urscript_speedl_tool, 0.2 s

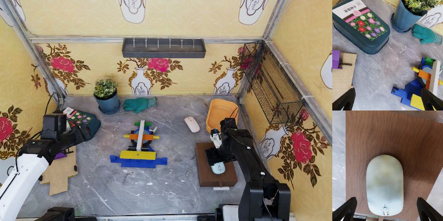R 243 788 378, -3 99 13, 98 0 22, 85. L -361 682 438, -2 73 68, 90 -29 33, 92. Camera 902, 1 76 65, 100 -1 0

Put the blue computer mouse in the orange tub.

speedl(in_tool([-0.001, -0.001, 0.040, 0.00, 0.01, -0.01]), a=5) # right
rq_move(21) # right
speedl(in_tool([0.000, 0.000, 0.000, 0.00, 0.00, 0.00]), a=5) # left
rq_move(0) # left
